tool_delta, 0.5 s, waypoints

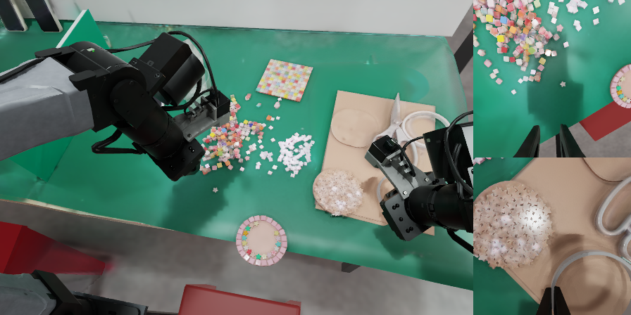R 216 522 180, -18 92 36, 88 -1 48, 4. L -127 452 242, 13 99 11, 66 -1 -75, 22. Camera 566, -9 87 48, 100 10 0

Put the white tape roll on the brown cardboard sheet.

R491500514502499501496 L511523564499500507499
